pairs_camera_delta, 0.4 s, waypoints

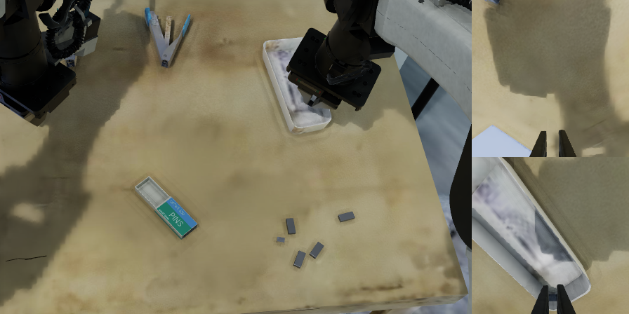R 103 -78 833, -19 34 92, 87 50 -1, 8. L -242 -52 753, -12 48 87, 83 53 -18, 11. Camera 703, 14 -50 -85

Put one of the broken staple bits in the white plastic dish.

R: position x=-1 y=+2 z=+3 rotation rx=+0.5 ry=-0.2 rz=+0.2 grip=-4 | L: position x=+1 y=-5 z=-7 rotation rx=+1.1 ry=+0.3 rz=+0.0 grip=-1
